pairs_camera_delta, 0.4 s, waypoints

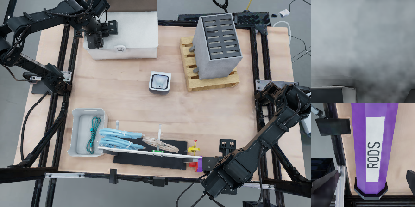R 265 234 810, 23 29 93, 8 -96 28, 77. L -234 -305 962, 13 -1 99, -99 5 13, 23. Camera 942, 0 -27 -96

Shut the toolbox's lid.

R: position x=+0 y=+0 z=+0 rotation rx=+0.1 ry=+0.0 rz=+0.0 grip=+1 | L: position x=+5 y=-21 z=-89 rotation rx=-0.5 ry=+2.5 rz=-5.3 grip=+1
